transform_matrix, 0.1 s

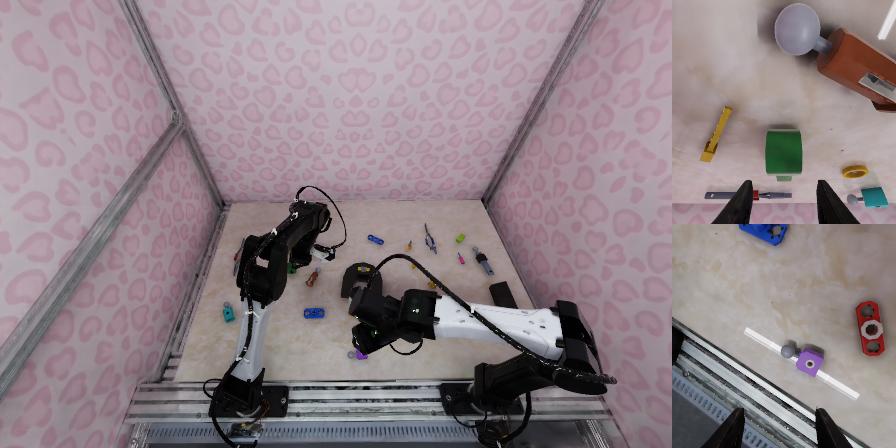R 113 4 138, 12 34 -93, 45 -86 -25, 46. L 403 212 64, -2 38 -93, -100 -3 1, 43. Camera -133 67 872, 66 0 -75, -1 -100 -1
right matrix: 0.885 0.451 0.115 0.113 0.392 -0.856 0.338 0.004 0.251 -0.254 -0.934 0.138; gripper: 0.046
left matrix: 0.023 -1.000 -0.017 0.403 -0.927 -0.027 0.375 0.212 -0.376 0.007 -0.927 0.064; gripper: 0.043

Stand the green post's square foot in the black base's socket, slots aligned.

right matrix: 0.885 0.451 0.115 0.113 0.393 -0.856 0.338 0.003 0.251 -0.254 -0.934 0.137; gripper: 0.045
left matrix: 0.022 -1.000 -0.019 0.403 -0.926 -0.028 0.377 0.216 -0.377 0.009 -0.926 0.056; gripper: 0.044
